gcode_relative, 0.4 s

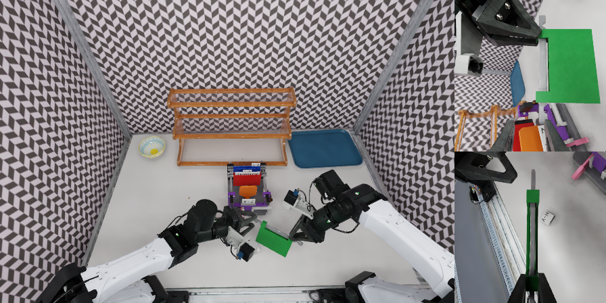R 151 -121 163, -13 65 -75, 74 -44 -51, 14. L 191 3 179, 31 -88 -35, -41 21 -89, 33. Camera -104 64 875, 64 1 -77, -1 -100 -2

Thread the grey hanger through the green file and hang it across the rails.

T1 G91 G1 X0.0 Y0.0 Z0.0 A0.0 B0.0 C0.0 S0.0
T2 G91 G1 X-2.1 Y7.1 Z4.2 A0.0 B0.0 C0.0 S33.1
